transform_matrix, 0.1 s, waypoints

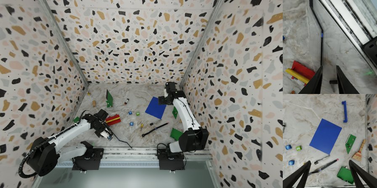R 336 -272 216, 44 0 -90, 1 -100 1, 93. L 129 185 61, -6 -27 -96, -77 62 -13, 34. Camera -133 -52 872, 64 -3 -76, 0 -100 4
right matrix: 0.900 0.011 0.436 0.336 0.014 -1.000 -0.005 -0.272 0.436 0.010 -0.900 0.216; gripper: 0.093
left matrix: -0.633 -0.772 -0.059 0.129 -0.734 0.623 -0.270 0.185 0.245 -0.127 -0.961 0.061; gripper: 0.034

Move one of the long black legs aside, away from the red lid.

right matrix: 0.894 0.014 0.448 0.336 0.018 -1.000 -0.006 -0.272 0.448 0.013 -0.894 0.216
left matrix: -0.665 -0.746 -0.047 0.151 -0.714 0.652 -0.254 0.164 0.220 -0.135 -0.966 0.047
